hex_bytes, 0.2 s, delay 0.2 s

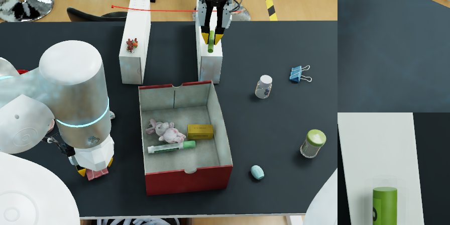R 125 691 800, 1 100 0, 99 -1 -13, 14. L -167 813 474, -1 100 0, -90 -1 -43, 52. Camera 843, 1 78 62, 100 -1 0

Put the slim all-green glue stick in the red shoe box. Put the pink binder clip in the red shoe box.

53F7958147E87FB724FFF8097DB63F7FB8087B8EAF
